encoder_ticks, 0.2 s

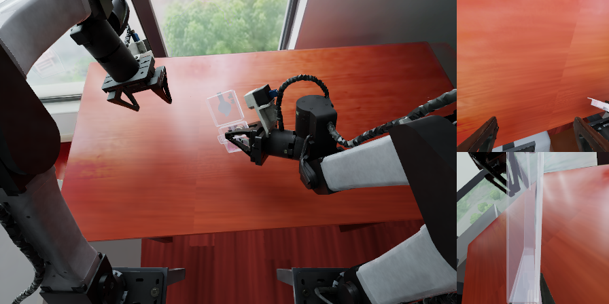R joints 17 104 28 48 -50 10, 310 -4 71, 33 89 -31, 74 -45 -50, 11. L joints -1 122 105 -81 17 -1, 375 173 102, -14 -29 -95, 4 -96 29, 80. Camera 53 -3 559, 40 1 -91, 0 -100 -1
2238,3226,2363,2593,1482,2159,11,2036,3435,3239,1123,2243,2038,80

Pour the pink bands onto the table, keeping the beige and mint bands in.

2238,3230,2357,2612,1485,1717,7,2041,3409,3224,1118,2235,2047,80
